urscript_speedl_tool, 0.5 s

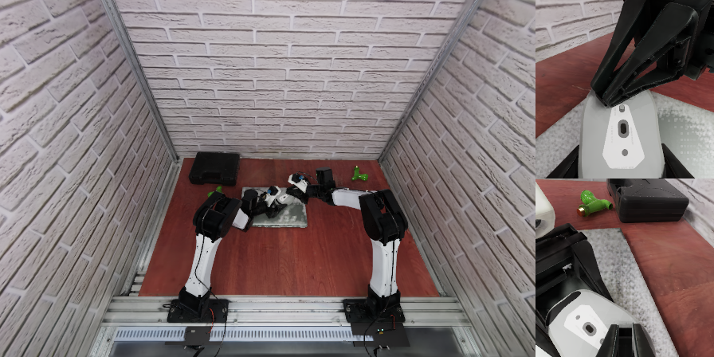R 114 804 596, -84 44 32, 30 -13 95, 14. L 75 839 566, 83 24 50, 51 1 -86, 59. Camera 879, 1 77 64, 100 -2 0

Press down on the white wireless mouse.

speedl(in_tool([0.008, 0.001, -0.004, 0.00, 0.01, -0.01]), a=5) # right
rq_move(179) # right
speedl(in_tool([0.000, 0.000, 0.001, 0.00, 0.01, 0.00]), a=5) # left
rq_move(204) # left
